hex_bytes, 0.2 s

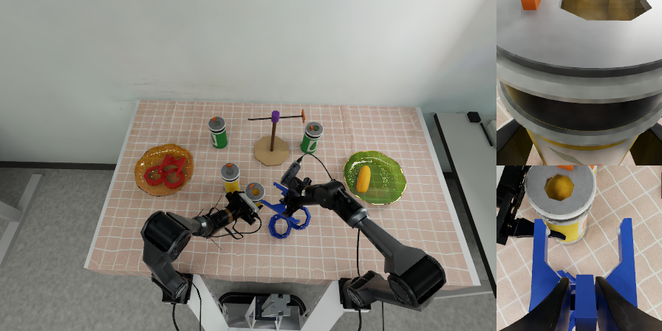R 112 849 348, -40 87 28, 56 -1 83, 18. L 7 963 386, 67 48 57, 64 1 -76, 67. Camera 1034, -1 87 49, 100 1 0

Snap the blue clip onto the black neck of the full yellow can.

8777FD83B7EF803806FFF83581C82C82980B7CCBEF
